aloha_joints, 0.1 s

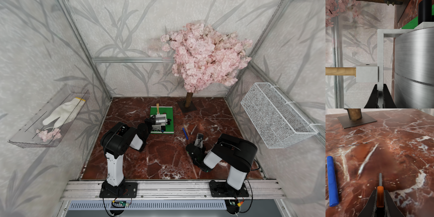R joints 47 109 18 46 54 39, 291 -187 12, 87 -24 -43, -26 -96 0, 9. L joints -23 118 34 79 -3 87, 435 120 114, 93 -36 -7, -9 -1 -100, 8. Camera -54 58 797, 64 0 -77, -1 -100 0
[-0.402, 2.060, 0.602, 1.371, -0.047, 1.519, 0.08, 0.826, 1.909, 0.311, 0.804, 0.935, 0.685, 0.09]

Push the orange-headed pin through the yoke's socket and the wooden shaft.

[-0.402, 2.060, 0.602, 1.371, -0.047, 1.519, 0.00, 0.823, 1.850, 0.310, 0.748, 0.934, 0.681, 0.00]
